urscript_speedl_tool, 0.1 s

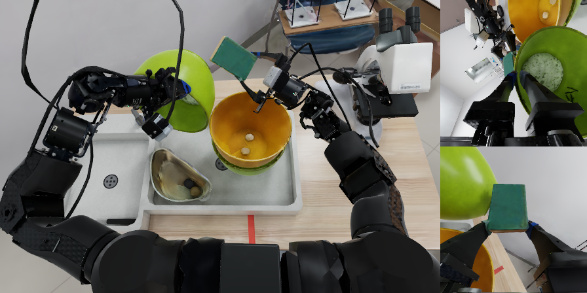R 8 556 483, -82 -14 56, 55 -48 68, 55. L -117 489 370, 69 60 41, -68 73 6, 6. Camera 864, -8 90 43, 100 9 0

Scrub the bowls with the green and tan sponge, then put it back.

speedl(in_tool([0.000, -0.072, 0.037, 0.04, 0.04, 0.13]), a=5) # right
rq_move(221) # right
speedl(in_tool([0.001, 0.004, 0.001, 0.00, 0.00, 0.00]), a=5) # left
rq_move(255) # left
